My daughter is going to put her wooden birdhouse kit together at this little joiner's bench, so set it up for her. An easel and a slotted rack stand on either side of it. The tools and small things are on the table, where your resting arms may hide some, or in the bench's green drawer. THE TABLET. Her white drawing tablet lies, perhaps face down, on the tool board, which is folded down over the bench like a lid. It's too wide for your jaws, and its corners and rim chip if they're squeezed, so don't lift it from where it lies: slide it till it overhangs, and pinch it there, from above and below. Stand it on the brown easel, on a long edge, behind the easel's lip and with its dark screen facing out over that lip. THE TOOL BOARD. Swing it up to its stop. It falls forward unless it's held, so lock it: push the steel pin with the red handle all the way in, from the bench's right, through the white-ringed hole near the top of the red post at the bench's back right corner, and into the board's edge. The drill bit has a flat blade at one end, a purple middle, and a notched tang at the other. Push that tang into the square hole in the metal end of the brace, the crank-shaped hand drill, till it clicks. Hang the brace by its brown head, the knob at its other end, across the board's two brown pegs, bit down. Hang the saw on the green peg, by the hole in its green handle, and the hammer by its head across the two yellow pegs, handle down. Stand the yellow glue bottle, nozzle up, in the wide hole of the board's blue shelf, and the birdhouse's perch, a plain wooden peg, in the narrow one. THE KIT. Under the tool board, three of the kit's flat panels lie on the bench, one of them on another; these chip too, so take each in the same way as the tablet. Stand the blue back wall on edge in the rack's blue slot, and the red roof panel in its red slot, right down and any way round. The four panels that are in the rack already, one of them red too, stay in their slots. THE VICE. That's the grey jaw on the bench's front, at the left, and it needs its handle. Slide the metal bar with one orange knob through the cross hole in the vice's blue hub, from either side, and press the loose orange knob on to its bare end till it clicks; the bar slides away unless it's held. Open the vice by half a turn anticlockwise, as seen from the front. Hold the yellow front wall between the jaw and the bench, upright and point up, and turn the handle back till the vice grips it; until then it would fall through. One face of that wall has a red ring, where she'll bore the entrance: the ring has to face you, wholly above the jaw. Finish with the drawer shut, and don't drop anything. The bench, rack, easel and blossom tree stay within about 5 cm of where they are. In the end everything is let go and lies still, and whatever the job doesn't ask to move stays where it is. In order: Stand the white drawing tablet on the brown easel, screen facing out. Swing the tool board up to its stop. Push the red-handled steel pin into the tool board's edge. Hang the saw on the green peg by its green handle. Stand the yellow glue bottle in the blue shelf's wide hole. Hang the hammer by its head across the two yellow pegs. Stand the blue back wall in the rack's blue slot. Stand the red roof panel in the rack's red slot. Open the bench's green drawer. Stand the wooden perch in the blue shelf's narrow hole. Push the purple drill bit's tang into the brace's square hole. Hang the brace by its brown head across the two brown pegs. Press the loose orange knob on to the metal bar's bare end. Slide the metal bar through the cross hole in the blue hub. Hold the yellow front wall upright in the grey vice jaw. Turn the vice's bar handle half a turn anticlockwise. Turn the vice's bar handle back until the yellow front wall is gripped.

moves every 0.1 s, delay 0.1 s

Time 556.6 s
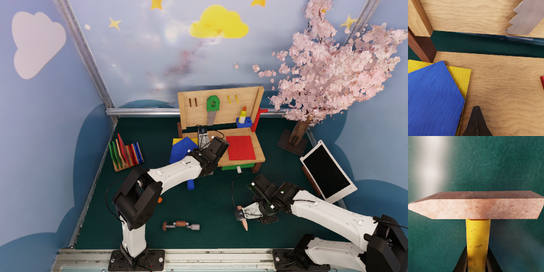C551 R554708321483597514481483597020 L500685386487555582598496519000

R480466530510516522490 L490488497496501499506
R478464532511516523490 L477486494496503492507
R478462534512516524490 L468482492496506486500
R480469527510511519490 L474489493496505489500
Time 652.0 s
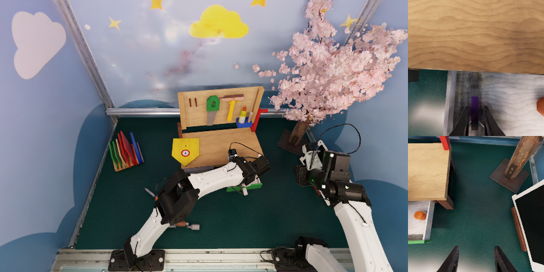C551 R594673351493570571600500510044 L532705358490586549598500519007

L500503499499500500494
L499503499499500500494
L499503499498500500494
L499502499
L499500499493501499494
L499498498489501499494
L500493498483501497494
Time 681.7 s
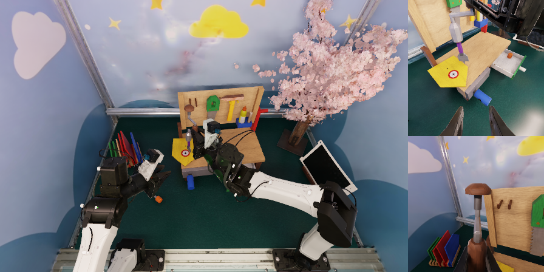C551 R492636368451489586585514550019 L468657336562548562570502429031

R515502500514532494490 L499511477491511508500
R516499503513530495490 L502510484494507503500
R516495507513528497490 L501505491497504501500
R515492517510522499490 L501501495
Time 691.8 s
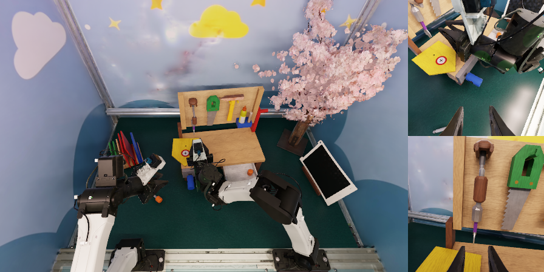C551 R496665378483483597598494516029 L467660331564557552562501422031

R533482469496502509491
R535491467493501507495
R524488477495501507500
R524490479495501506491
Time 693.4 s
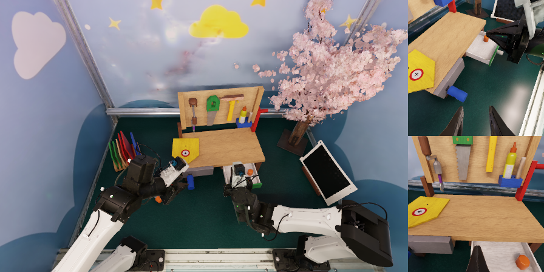C551 R531675349485518597599500515000 L488665331567560544556499417032

R530514482489501500500 L527508518500497500500
R537518478487501499500 L536505517501500500500
R526510483490500501500 L527502514
R526513484489500500500 L526499516502500499500
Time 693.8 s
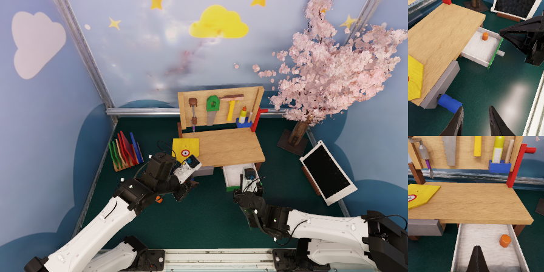C551 R540678344487528595599500513000 L496671335564565541556497417032

R529519483487499499500 L530496518503501499500
R537521481485499499500 L539498519502504500500
R528514485489500500500 L530495514502503499500
R529516487488500500500 L530495515502503499500
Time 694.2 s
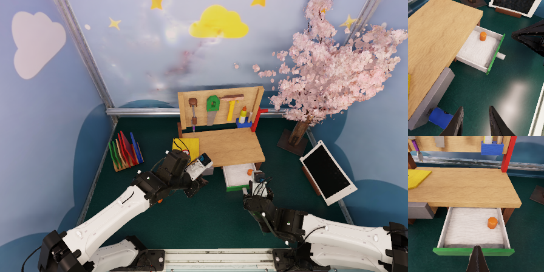C551 R549683340488539591599501513000 L505675339564567538554496416032

R531521486486499498500 L532495516502504500500
R539523484484499498500 L541499518501506502500
R527515487488499500500 L530499513501505501500
R525517487487498499500 L529500513501506502500
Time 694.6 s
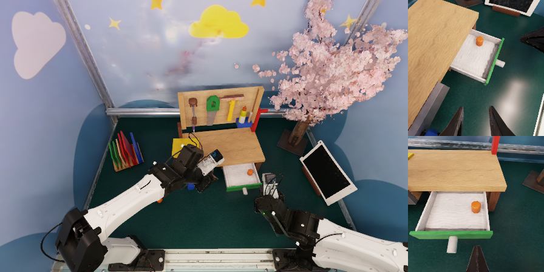C551 R560688337490550586599501511000 L514677344563570533550495414032

R528521488485497498500 L531501514501507502500
R536524487483498498500 L539504516500510504500
R524516488488496499500 L529506508500509503500
R506509490492493499500 L529508506499510505500
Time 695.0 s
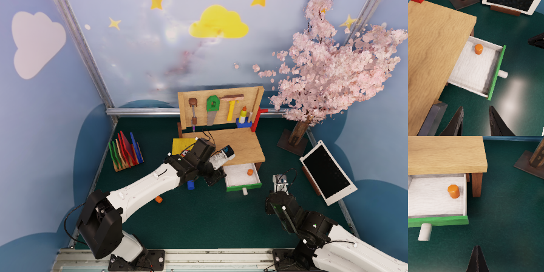C551 R572694335495561579600502506000 L523679350562573529546496411032

R495505492496492499500 L531509507499511506500
R495502495498494500500 L538510510499513507500
R496499498500496501500 L538517510498514509500
R497497499501497501500 L535519508497515511500
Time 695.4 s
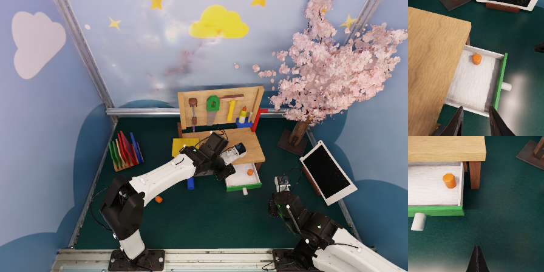C551 R571696333491565576599500511000 L533682355560576523538498407032

R498497500 L532518506498514510500
R499497500 L522514500498511508500
L516514496498510508500
L515512497498510507500
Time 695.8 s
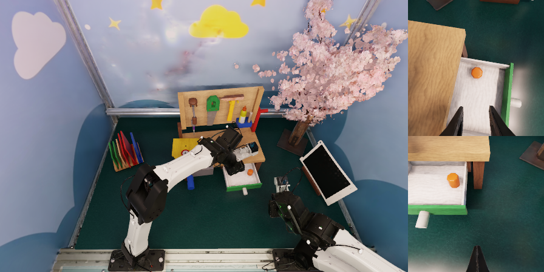C551 R570695333489564576599501513000 L541686359556581517529500404032

L516512500498509507500
L514513498498508507500
L511513496497508506500
L509512494498507506500
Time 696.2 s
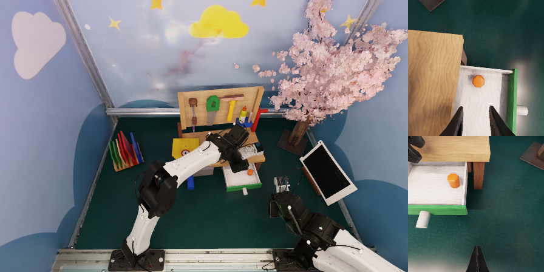C551 R570695333489564576599501513000 L546688362554583514523501403032

L508511495498506505500
L509511494498506505500
L509511495498506505500
L508510495498505504500
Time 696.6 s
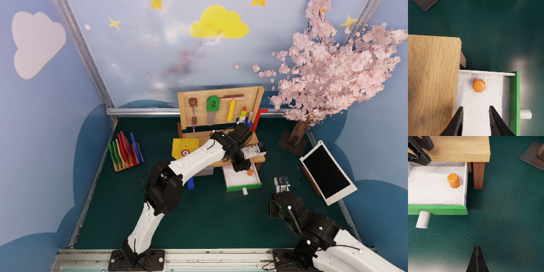C551 R570695333489564576599501513000 L548689363552585512520501402032

L505509494498504504500
L503508493498503503500
L503507493498503503500
L503507493499503502500
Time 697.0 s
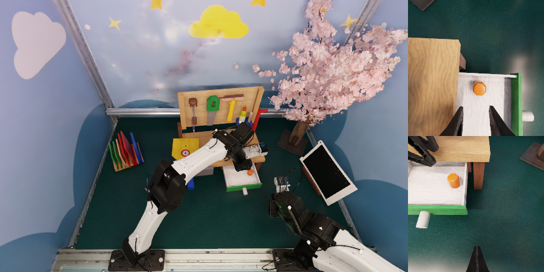C551 R570695333489564576599501513000 L549690363551585511519501402032

L503507493499503502500
L503507493499503502500
L503507494499502502500
L502506496
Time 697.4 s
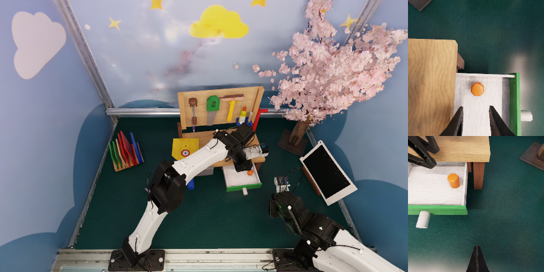C551 R570695333489564576599501513000 L549691362550586509517501401032

L500502499
hold
L500497501
L500497502
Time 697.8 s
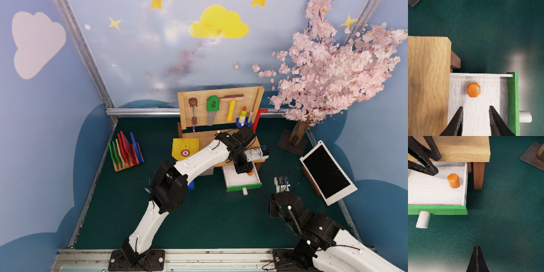C551 R570695333489564576599501513000 L549692361549587508516500401032

L500498501
L500498501
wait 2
L502509502
L505518503500499500500
L507523504
L507528503499498501500
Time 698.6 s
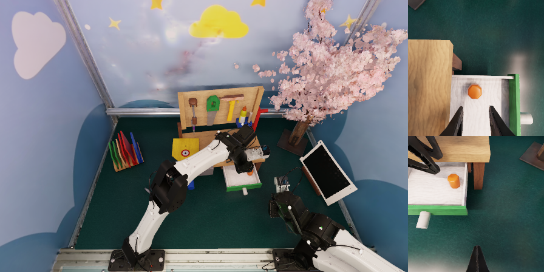C551 R570695333489564576599501513000 L550693362550586509516501401032

L505525501
L504519500
L503512499
L502510499
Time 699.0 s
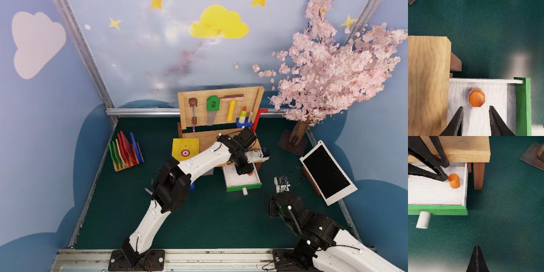C551 R570695333489564576599501513000 L551697363550586509517501401032

L501510499
L501511498
L502513498
L502513498
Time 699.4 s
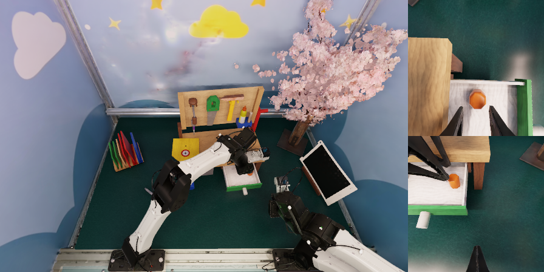C551 R570695333489564576599501513000 L552698363550586509517501401032

L505514500
L506514501
L507515502
L507513502
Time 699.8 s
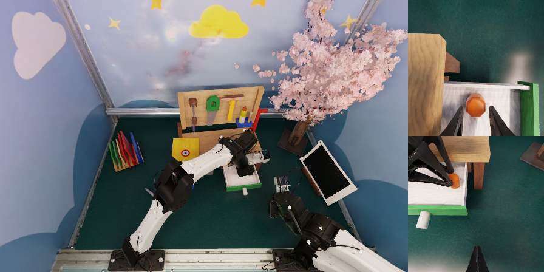C551 R570695333489564576599501513000 L553702363549587509517500401032

L506509502
L505505501
L503501501
L503499501
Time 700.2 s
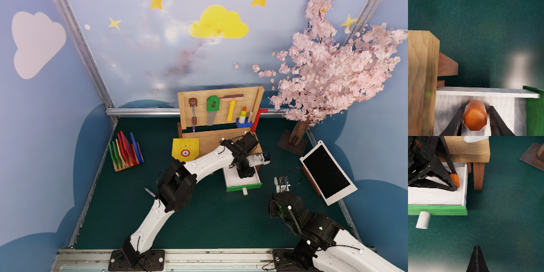C551 R570695333489564576599501513000 L554704363549587509517500401032

L502500501
hold
L501500501501499499474
L501500501501500499474
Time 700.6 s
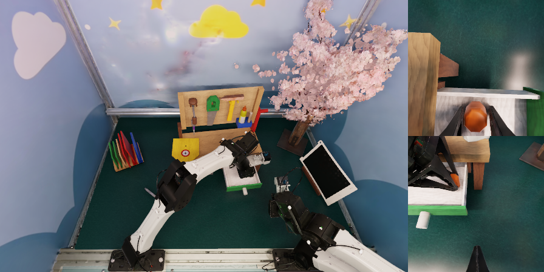C551 R570695333489564576599501513000 L554704363549587509518500402023

L501500500500500500479
L500500499500500500479
L499498499500500500479
L499496499
L499487499
L499477499
L499464499
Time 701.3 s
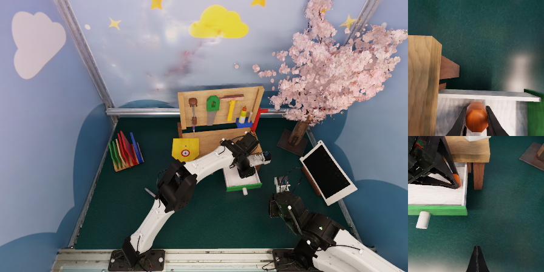C551 R570695333489564576599501513000 L555703363549587509518501402023

L499455499
L497468498
L494486496498500502490
L493502494496500504490
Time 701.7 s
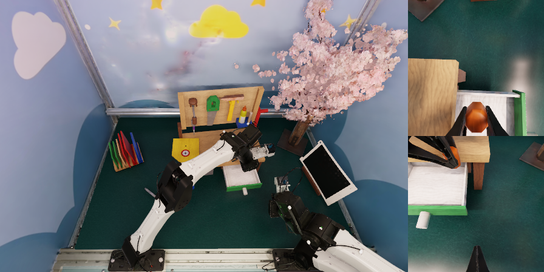C551 R570695333489564576599501513000 L556691364552585512518503402023

L494503495497500503490
L496501497498500502490
L498498498
L498498499
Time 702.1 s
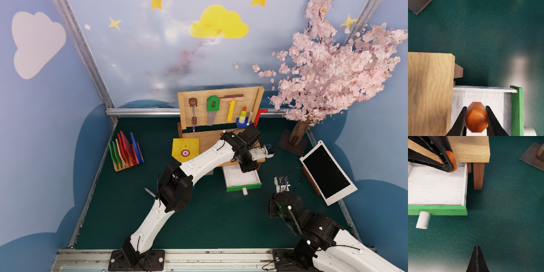C551 R570695333489564576599501513000 L555692363549586510518501402023

L500497500
hold
hold
hold
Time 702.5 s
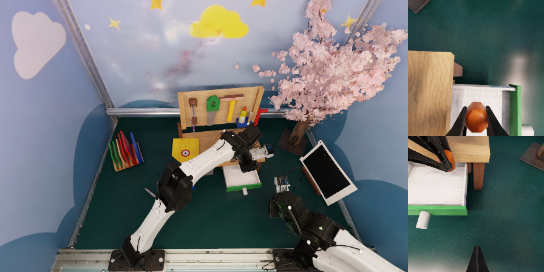C551 R570695333489564576599501513000 L554692363549586510518501402023

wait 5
L490490495
L480481489499499500490
L470472483
L477466485
R499500500 L474456488502498495490
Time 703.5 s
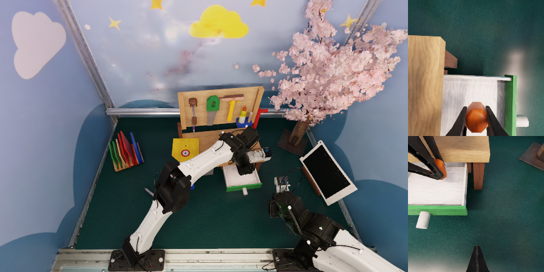C551 R570695333489564576599501513000 L549691358546588507518498402023

L470457490501497495490
R499501500 L461461488499495496490
L470468493499496497490
R492504501498500500500 L469469491498495497490
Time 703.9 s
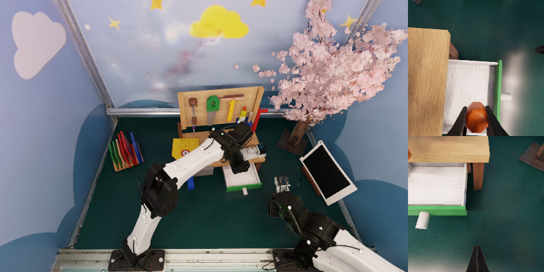C551 R571695333489563577599501513000 L541681356548587509521498402023

R485508501 L466471489497495496490
R480510501496499500500 L458470486495494497490
R475510505497500501500 L454465488494491495490
R471509509497502502500 L454463489494489494490
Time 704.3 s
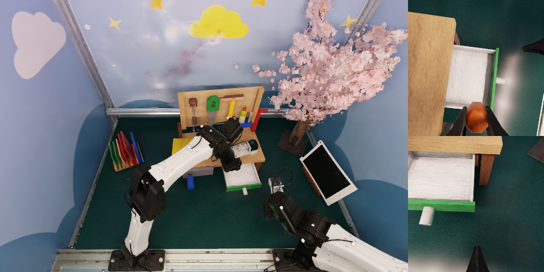C551 R566700333490568573599498516000 L532674355550586509527494404023

R468507511498502503500 L456469488493489495490
R470500519500503505500 L456474488490488494490
R474493527502503507500 L456476489488486493490
R480488526503502507500 L464482489489488494490
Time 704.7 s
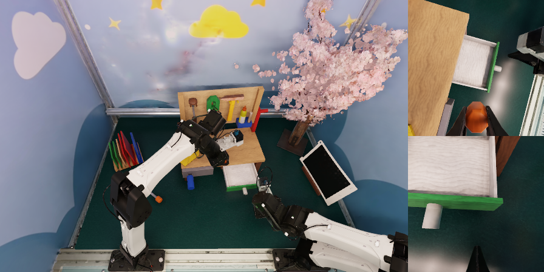C551 R558706336493573568599495515000 L519666354553584510539486409023

R484488527503501506500 L465482489489486494490
R486490527502499505500 L465482489488485493490
R486492532501498503500 L462483491486482491490
R485492535501496503500 L461482493485480490490
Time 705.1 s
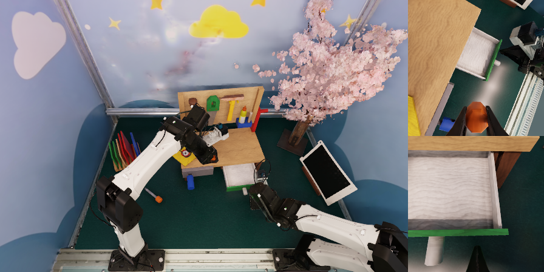C551 R557705344495571570599498510000 L508662354556582510553474419023

R483491540501495503500 L465484493485481490490
R482490545502495504500 L469486492485481489490
R481489548502495504500 L471488493484481489490
R482489549503495504500 L472489493484481489490
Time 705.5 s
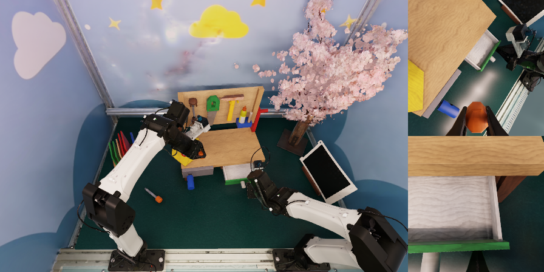C551 R555705356495572569600498509000 L498659356561579511566458438023

R482489544503495504500 L474488495485481488490
R483489539503495504500 L475490494485481488490
R484489531503495503500 L476490494485482488490
R485489525503495504500 L477489495485482488490
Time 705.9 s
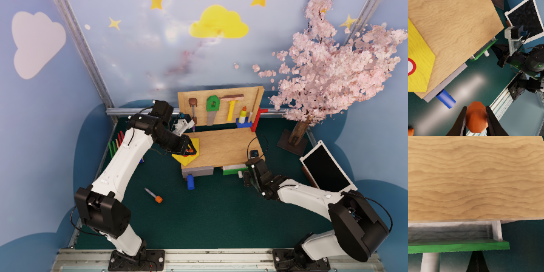C551 R554705366495573569599497510000 L489657358565574514572444460023

R486489519503495504500 L478490496485482487490
R487489515503496504500 L478491495485482487490
R487489513503496504500 L479492495485482486490
R487489512503496504500 L480491496485482486490
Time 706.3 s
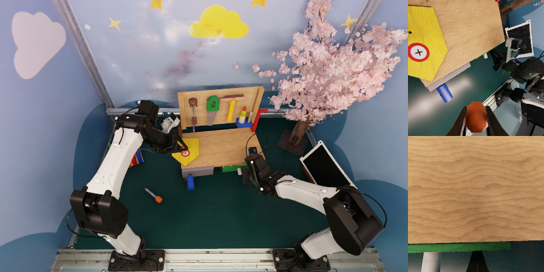C551 R553705368495573568599497511000 L481657361570570517572432484023

R488489511503496504500 L481491497486482486490
R489490510503497504500 L482490498486482485490
R489489502503497504500 L483491499486482485490
R491490494503497504500 L483490501487482485490
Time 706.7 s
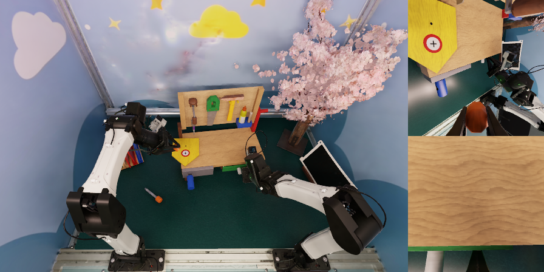C551 R552705369493573568599498512000 L474657363574564521564423510023

R493488479503497503500 L483491503488483484490
R495486465502497503500 L483492503488483484490
R493485455500497501514 L484492503489484485490
R493488454498498499509 L486492503490485485490
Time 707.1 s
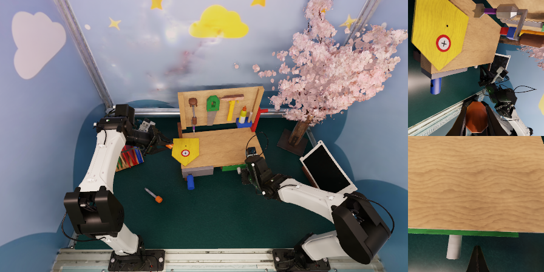C551 R548698363485568572598503518003 L468656366577558527549419533023

R497495459496499496506 L490492502492488487490
R496498460494499495507 L490493501493489488490
R495496462494499494509 L490493502493490488490
R489490462495498495505 L489494502493489488490
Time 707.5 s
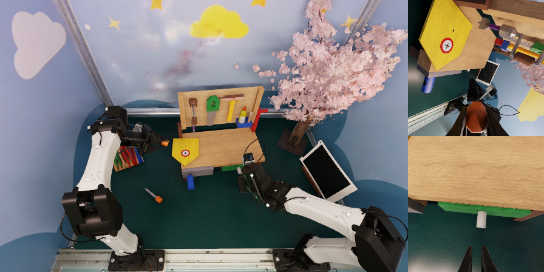C551 R541694351480569569597503525017 L464656368579552532536419546023

R495489474497500496500 L493495500495492491490
R494489476498500497512 L493497501495493490490
R492491474498500496512 L492496503495492489490
R485488470498498496507 L488497505494490488490
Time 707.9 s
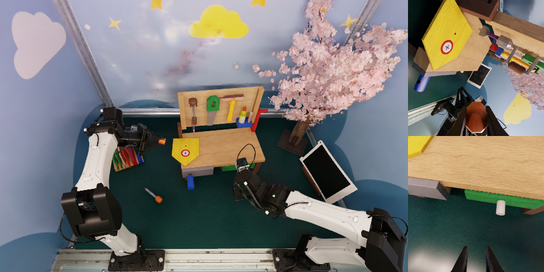C551 R534690344476570567595503531029 L461656370580548536524420554023

R491491477498499496500 L491498503495493490490
R491495481498499495513 L492498503495493490490
R489500480498499493513 L491499504494493489490
R480499475498496493507 L489502506492491488490
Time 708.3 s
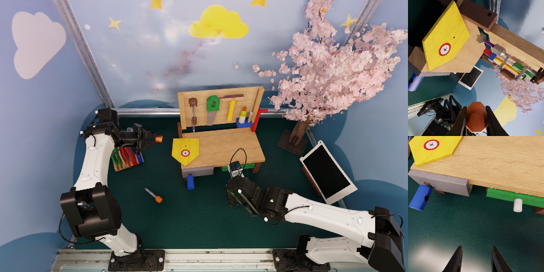C551 R526685337471570565593504537042 L458656372580544540513421561022

R487499481498497494500 L491501504494493490490
R487501485499498495509 L491502505494493490490
R484503485499497494509 L490502506493492489490
R475504482499495494505 L488503508492491487490
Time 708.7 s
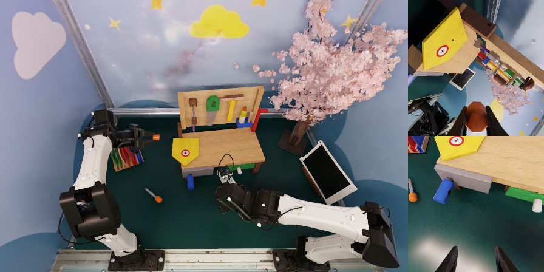C551 R517683331467571562590503544051 L454656375580540544501425566022

R483504485499496495500 L491503505494493490490
R483506489500497495500 L495502502497496493490
R479508491500495495500 L499500499499499495490
R468510490499493495500 L499499498500500496490
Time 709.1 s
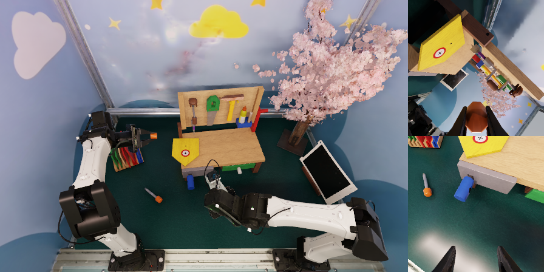C551 R507683327464572559587502550051 L452657377580538547492429570022

R464513490499491496500 L499500497500500497490
R462515492499490497500 L499501497
R461517493499489497500 L499501497
R473513494499492497500 L500500497
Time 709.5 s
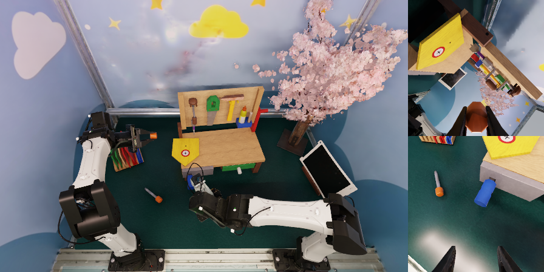C551 R494687325460573556582501557051 L452657377581536547491430570022

R472514496499492498500 L501498498
R471517498499491498500 L501498499
R463521500499489498500 L501497499
R474519499499492497500 L501497499
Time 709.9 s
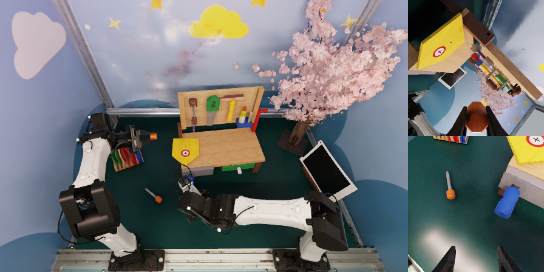C551 R484691325456573552577501563051 L452657377581535547490430570022

R475520501499492497500 L500497499
R474520504500492498500 L500497499
R467524508500491498500 L501497499
R478522506499493498500 L500497499
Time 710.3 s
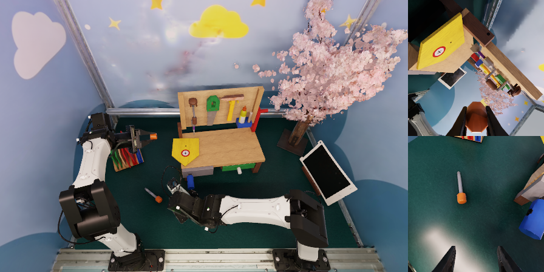C551 R474697326453573549572501569051 L452657377581535547490430570022

R479524508499493497500 L500498499
R477524509499493498500
R471526511499492498500
R480525508499493497500
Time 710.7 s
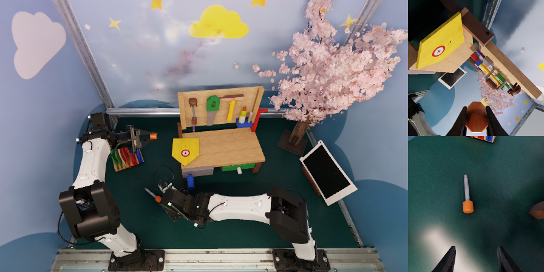C551 R465703330450573546568501573051 L452657376581535547490429570022

R486524506499494497500
R488520504499495497500
R487518505499495498500
R489518505499496498500
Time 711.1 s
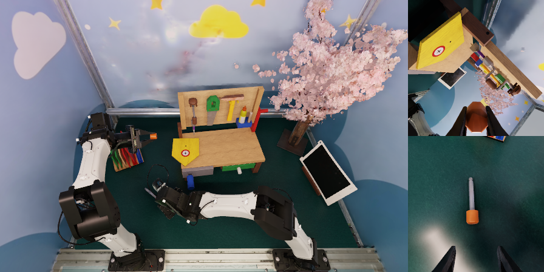C551 R460708332448573543565501576051 L452657376581535547490429570022

R493518504499496497500
R495517503499497497500
R496515502498497497500
R497515502498498497500
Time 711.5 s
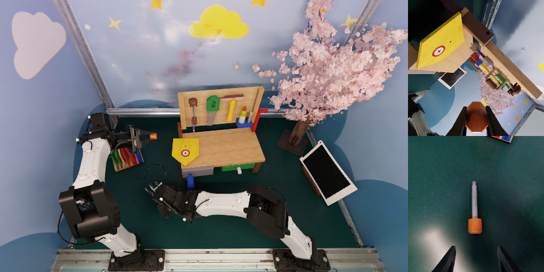C551 R457711334447574542563501578051 L452657376581535547490429570022

R497515503498498497500
R497516502499498497500
R500515501499498497500
R501513499499499497500
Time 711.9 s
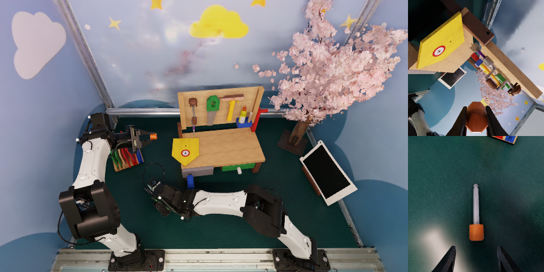C551 R455713335446573541562501579051 L452657376581535547490429570022

R503511499498499497500
R503510499498499497500
R503510499498499497500
R503511499499499496500
